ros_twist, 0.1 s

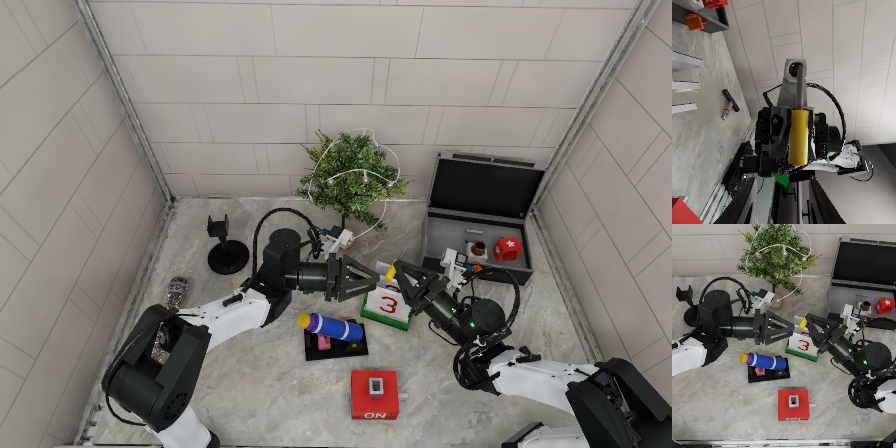R 313 -77 268, 70 69 19, -21 -6 98, 15. L 288 -23 254, -2 -100 -7, -17 -7 98, 39. Camera -129 54 922, 65 -1 -76, 0 -100 1

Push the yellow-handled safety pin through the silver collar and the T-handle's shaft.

right_twist: {linear: {x: 0.005, y: -0.002, z: 0.005}, angular: {x: -0.01, y: -0.02, z: -0.02}}
right_gripper: {position: 0.000}
left_twist: {linear: {x: -0.007, y: -0.046, z: -0.002}, angular: {x: 0.00, y: 0.00, z: -0.05}}
left_gripper: {position: 0.039}
